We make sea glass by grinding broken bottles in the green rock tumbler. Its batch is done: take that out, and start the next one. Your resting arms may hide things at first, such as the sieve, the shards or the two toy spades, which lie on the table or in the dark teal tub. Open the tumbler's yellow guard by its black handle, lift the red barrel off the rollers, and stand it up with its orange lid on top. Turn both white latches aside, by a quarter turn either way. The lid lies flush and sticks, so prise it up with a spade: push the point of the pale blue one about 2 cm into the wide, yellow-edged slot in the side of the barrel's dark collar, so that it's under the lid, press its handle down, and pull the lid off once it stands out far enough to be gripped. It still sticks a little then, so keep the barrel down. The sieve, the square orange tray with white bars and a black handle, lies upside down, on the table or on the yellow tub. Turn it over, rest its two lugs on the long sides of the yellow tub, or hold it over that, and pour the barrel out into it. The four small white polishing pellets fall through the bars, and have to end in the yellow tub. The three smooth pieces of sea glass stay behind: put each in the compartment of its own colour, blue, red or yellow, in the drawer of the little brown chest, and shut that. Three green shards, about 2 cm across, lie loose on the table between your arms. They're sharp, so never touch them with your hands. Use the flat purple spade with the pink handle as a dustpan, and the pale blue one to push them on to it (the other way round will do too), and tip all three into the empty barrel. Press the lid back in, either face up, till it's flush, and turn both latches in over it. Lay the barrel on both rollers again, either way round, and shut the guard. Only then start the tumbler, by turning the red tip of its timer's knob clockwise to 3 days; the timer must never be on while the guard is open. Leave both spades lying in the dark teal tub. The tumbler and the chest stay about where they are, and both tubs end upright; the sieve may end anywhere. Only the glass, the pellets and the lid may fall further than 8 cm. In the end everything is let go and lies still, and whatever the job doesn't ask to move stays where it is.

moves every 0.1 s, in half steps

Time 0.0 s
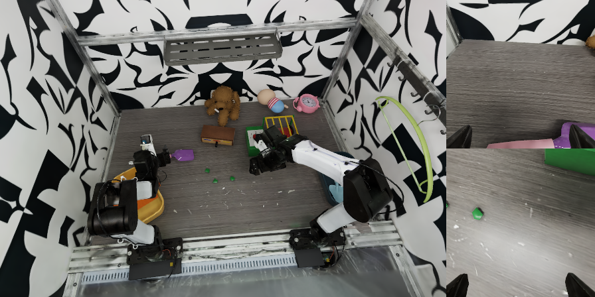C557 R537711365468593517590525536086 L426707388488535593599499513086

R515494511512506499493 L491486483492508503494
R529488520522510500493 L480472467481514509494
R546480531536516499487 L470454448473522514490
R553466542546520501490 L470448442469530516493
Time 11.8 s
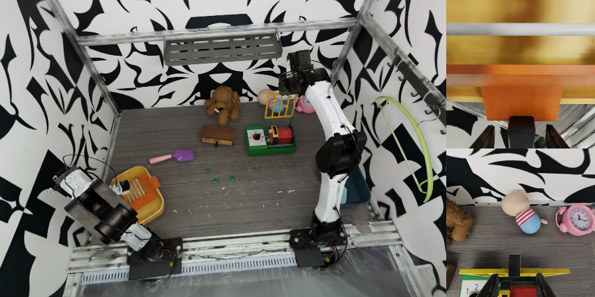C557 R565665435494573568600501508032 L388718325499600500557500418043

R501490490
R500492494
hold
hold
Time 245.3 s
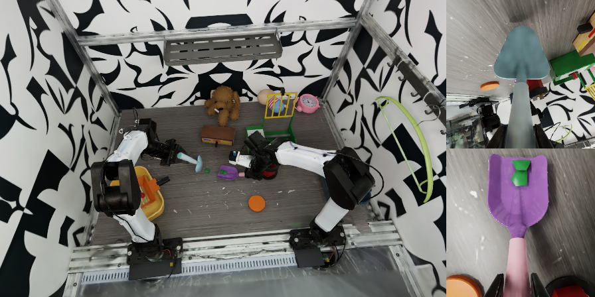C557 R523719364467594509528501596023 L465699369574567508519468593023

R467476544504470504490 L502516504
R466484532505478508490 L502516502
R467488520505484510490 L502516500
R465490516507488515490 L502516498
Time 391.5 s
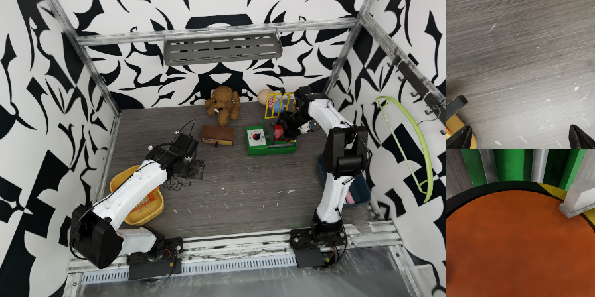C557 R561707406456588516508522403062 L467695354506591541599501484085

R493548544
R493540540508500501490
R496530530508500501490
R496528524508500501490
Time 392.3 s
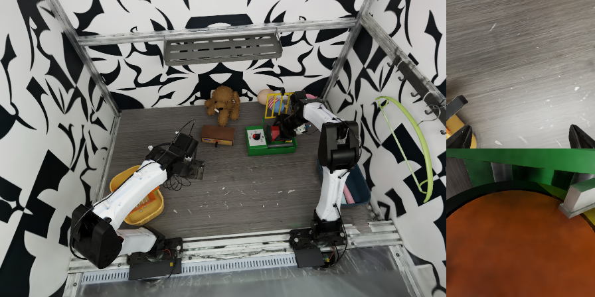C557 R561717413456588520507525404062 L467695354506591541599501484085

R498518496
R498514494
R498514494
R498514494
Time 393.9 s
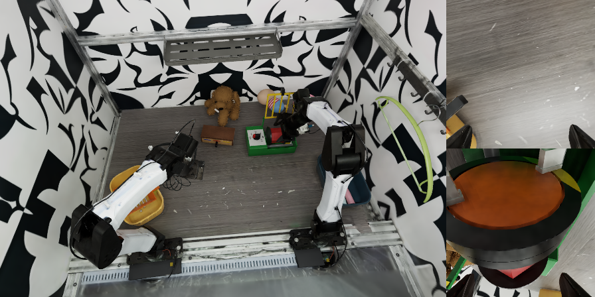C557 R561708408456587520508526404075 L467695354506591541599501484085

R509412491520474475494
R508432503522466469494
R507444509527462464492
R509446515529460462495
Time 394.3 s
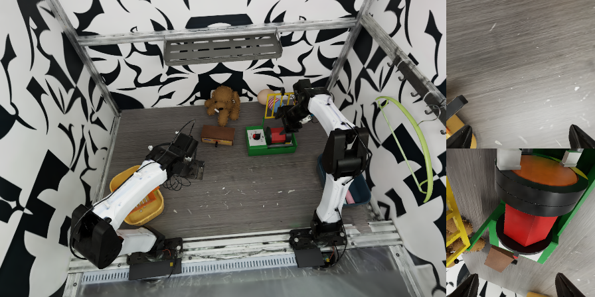C557 R561698409463590524524534409066 L467695354506591541599501484085

R511452517529458462493
R513450521529458460495
R514452525529458460494
R512456525527458460500
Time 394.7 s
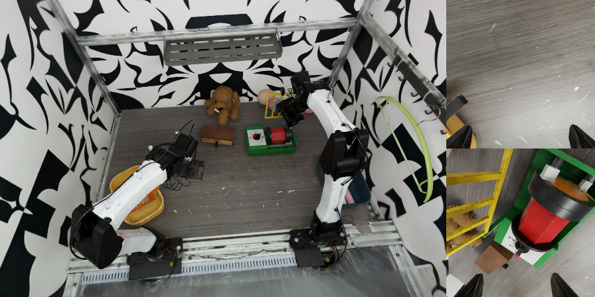C557 R562690413472591530546540421058 L467695354506591541599501484085

R512460525527458460493
R512466527525458458495
R512466527527458458493
R512464531527458458500
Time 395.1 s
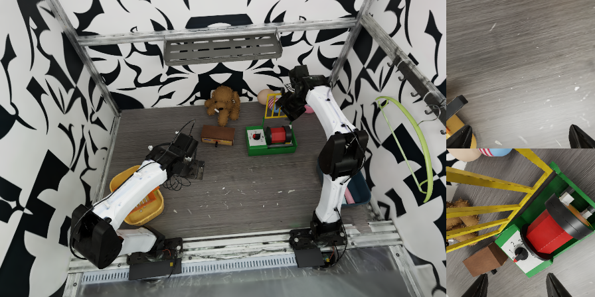C557 R563684416481591537566540437050 L467695354506591541599501484085

R512460531529458458494
R512454535531458458500
R510454535531458458494
R507448539533458460495
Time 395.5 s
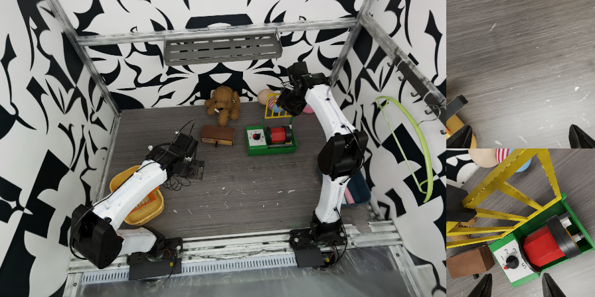C557 R564680419488589544583533456042 L467695354506591541599501484085

R507442543535458460493
R507438543537458461495
R505436542537458461494
R505432542539458461500
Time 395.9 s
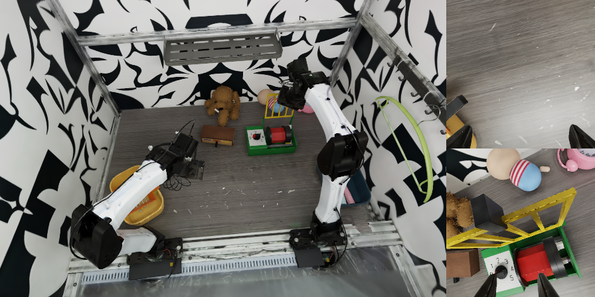C557 R565676424492585551595523477034 L467695354506591541599501484085

R503424542541458463494
R503418540543458463495
R503414538543460465494
R504412532540462467500
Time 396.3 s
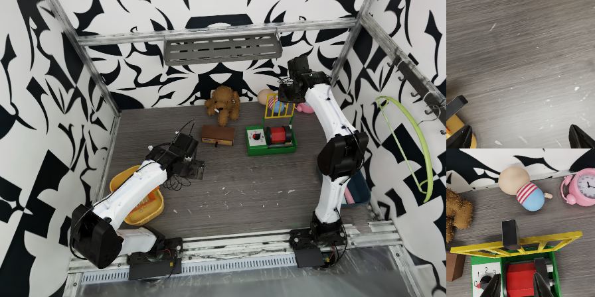C557 R565671429493580560600510499027 L467695354506591541599501484085

R504424524534474476500
R505438516525484484500
R505448510521492489500
R506452506519496493500
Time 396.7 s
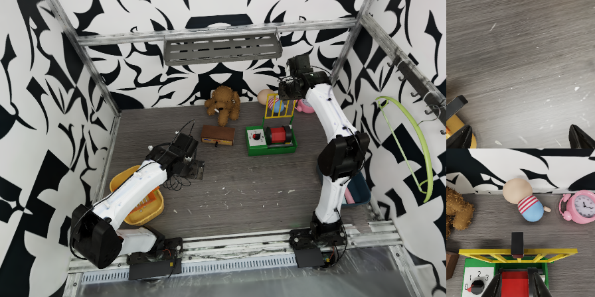C557 R565668430493576564600503508026 L467695354506591541599501484085

R506454506516498495500
R506454504516500497500
R504462504514500499500
R502472504510500499500
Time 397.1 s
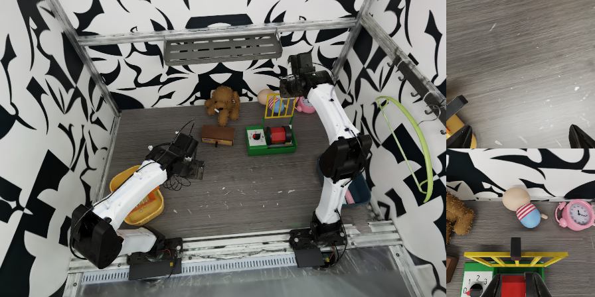C557 R565663431493572569600501509026 L467695354506591541599501484085

R502488504
hold
R500506502
R500506502
R498506502
R498506502
R500504502
R500504502
R498504502
R498504502
R498504502
R495518516
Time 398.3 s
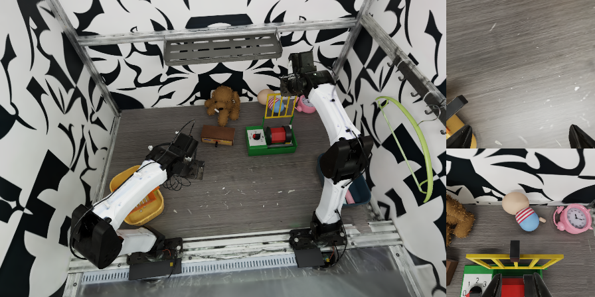C557 R566662431494571570600500509026 L467695354506591541599501484085

R492530531
R491540539
R491544541
R493536540
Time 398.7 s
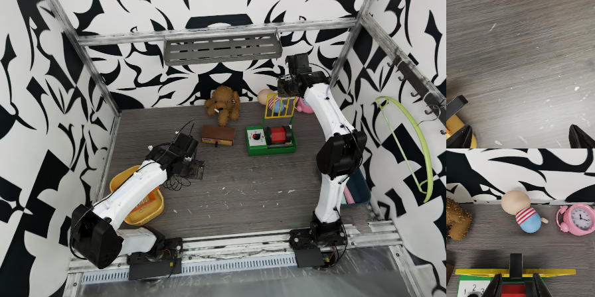C557 R565668436494573568600500509026 L467695354506591541599501484085

R495526538
R496514530504500502495
R497506518504500502495
R497498510504500502495
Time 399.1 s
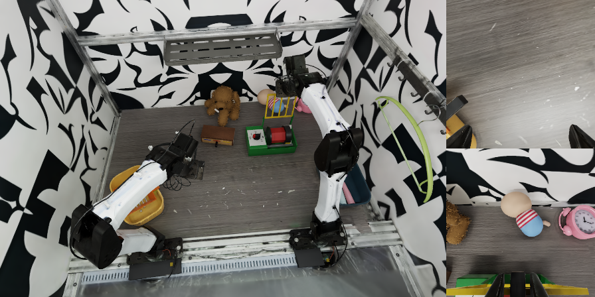C557 R564671439494572569600500509021 L467695354506591541599501484085

R497496508504500502495
R498498506502500502495
R498500504502500502495
R498500504500500502495
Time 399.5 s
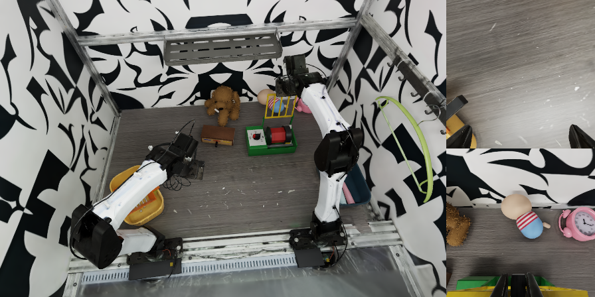C557 R564670440494572570600500509014 L467695354506591541599501484085

R498502504500500500495
R498502502500500500495
R498502502500500500495
R500502502500500500495
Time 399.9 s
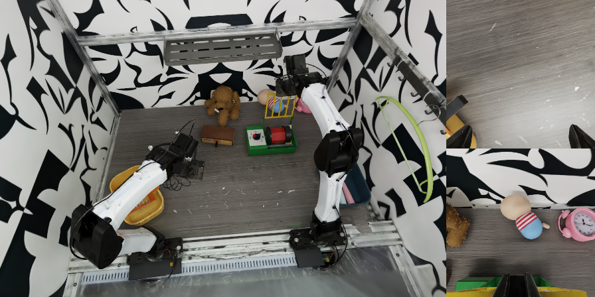C557 R564670440494572570600500509012 L467695354506591541599501484085

R500502502500500500495
R502498478504500500509
R503494456506500500500
R505496432508500501500
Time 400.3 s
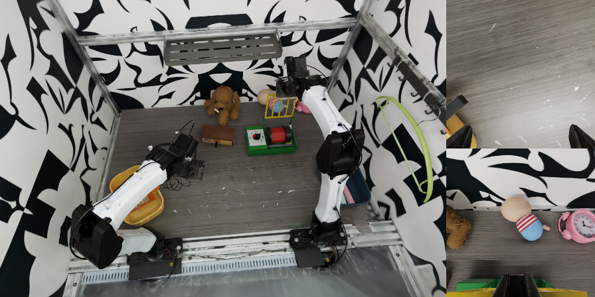C557 R564670438493569572600501509012 L467695354506591541599501484085

R508496414506500500500
R509504406504500498500
R508510408504500498500
R508518414506500498500
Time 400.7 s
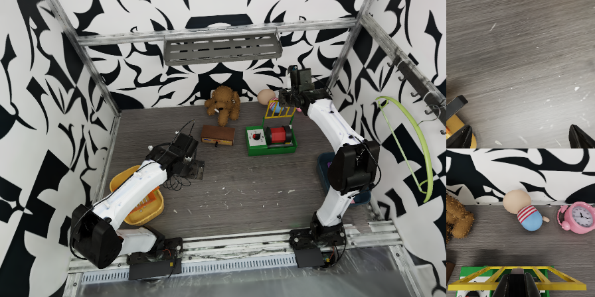C557 R565670426492565576600502509012 L467695354506591541599501484085

R506524416506500498500
R506532418508500499500
R506536422508500499500
R505542426508500499500
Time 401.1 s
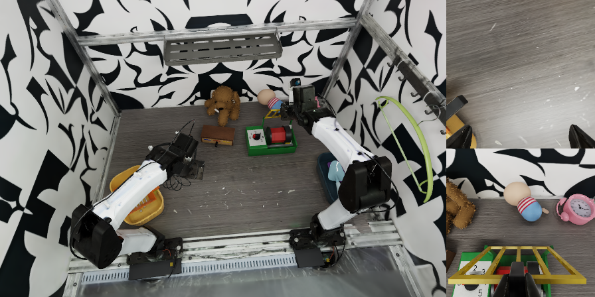C557 R566675415492561579600501509012 L467695354506591541599501484085

R505548430506500498500
R505554434506500498500
R504558438506500498500
R504564444508500499500
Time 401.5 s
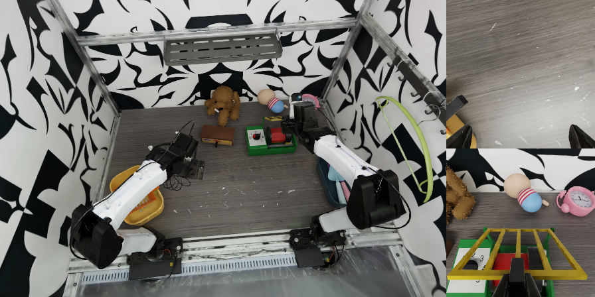C557 R567682406492556582600501509012 L467695354506591541599501484085

R504568448508500499500
R503572454508500499500
R503576460508500499500
R502552474506500498500
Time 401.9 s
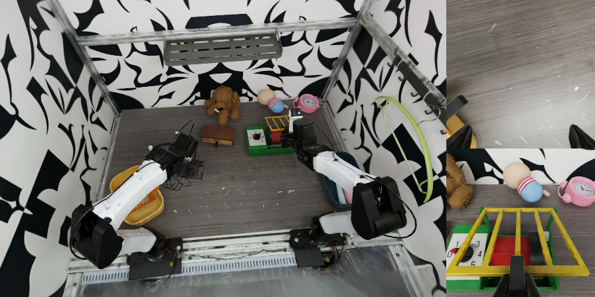C557 R567693400492553584600501509012 L467695354506591541599501484085

R501546480506500498500
R499538486508500499500
R501546484508500499500
R499538486
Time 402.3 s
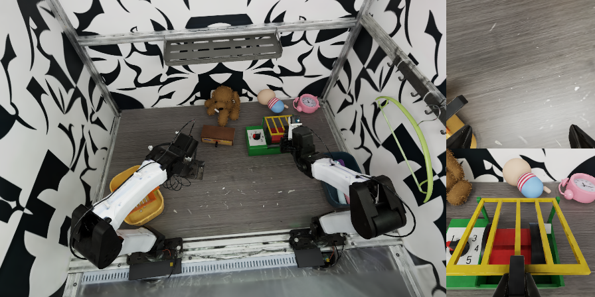C557 R567698398492550586600501509012 L467695354506591541599501484085

R499536488
R501530490502500498500
R499532490
R499532490502500498500
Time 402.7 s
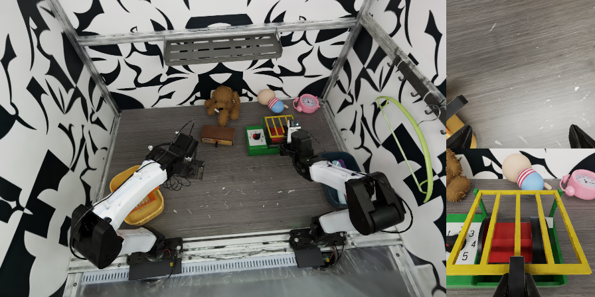C557 R567702398492549587600501509012 L467695354506591541599501484085

R499528490
R501526490504500498500
R501528490
R499522490
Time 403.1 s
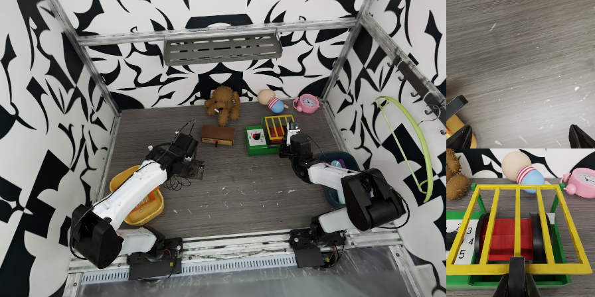C557 R567705398492547588600501509012 L467695354506591541599501484085

R501516490
R501510490
R499510490
R499510490
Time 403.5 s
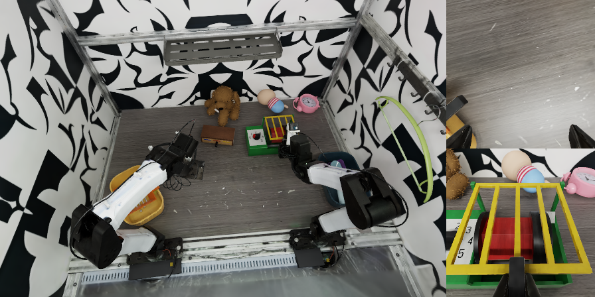C557 R567705398492547588600501509012 L467695354506591541599501484085

R501510490
R501510490
R501510490
R501510492
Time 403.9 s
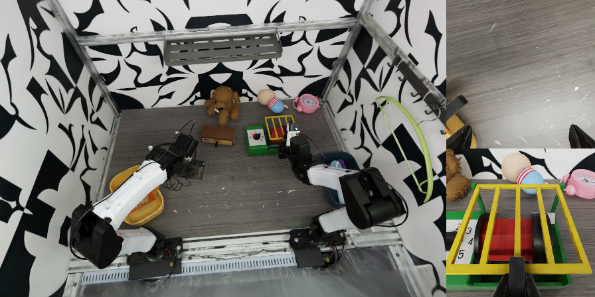C557 R567705398492545589600501508012 L467695354506591541599501484085

R501510492
R501510492
R501510492
R501510492
R501510492
R501508492
R500508494
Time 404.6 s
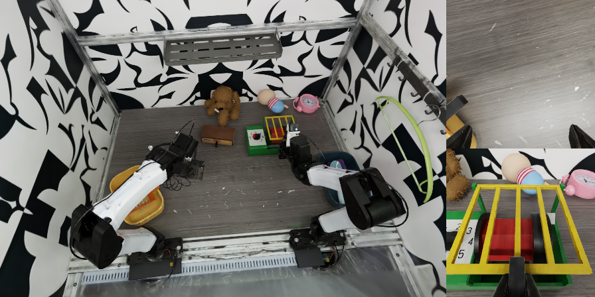C557 R567705397492545589600501508012 L467695354506591541599501484085

R500510494
R500508496
R500508496
R500508496
R502508496
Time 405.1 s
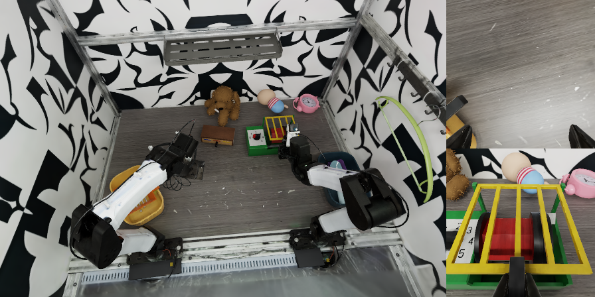C557 R567705397492546589600501508012 L467695354506591541599501484085

R502506498
R502506498
R502504498
R502504498
R502504498
R502504500
R502504500
R502504500
R502504500
R502504500
R502504500
R502504500500500498521
R500504498500500498521
R497488508506502502511
